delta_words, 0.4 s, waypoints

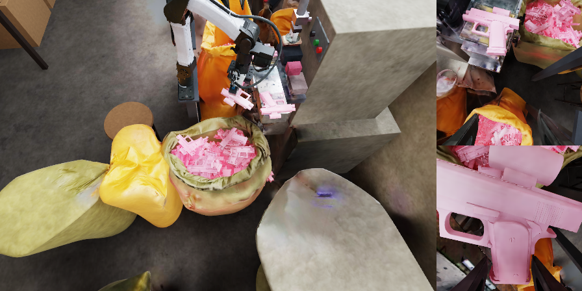R 84 777 690, -7 100 6, -94 -9 33, 47. L 78 689 1059, 22 79 -57, -93 -1 -37, 64. Camera 811, 0 89 45, 100 0 0

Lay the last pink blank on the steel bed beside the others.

R right 70 up 45 away 54 tipnear 1 ccw 25 tipright 4 close 28 L right 0 open 1
